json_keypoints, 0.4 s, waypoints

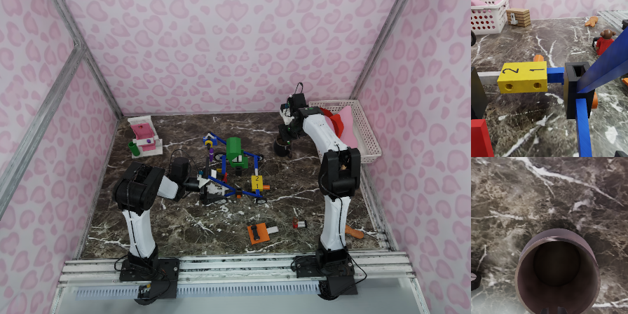R 495 -220 128, 37 10 -92, 24 -97 -1, 7. L 290 51 72, -1 -98 -19, -100 1 0, 87. Camera -178 11 986, 55 -1 -83, -2 -100 0
{"right": {"points": [450.2, -231.9, 238.6, 491.6, -206.8, 127.9, 497.9, -232.8, 127.7]}, "left": {"points": [291.9, 169.2, 94.7, 236.8, 52.0, 72.3, 344.1, 50.6, 72.7]}}

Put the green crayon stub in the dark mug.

{"right": {"points": [465.8, -224.3, 242.1, 511.4, -205.9, 132.2, 514.8, -225.6, 132.1]}, "left": {"points": [292.1, 169.1, 94.8, 237.4, 52.0, 72.4, 343.6, 50.5, 72.7]}}
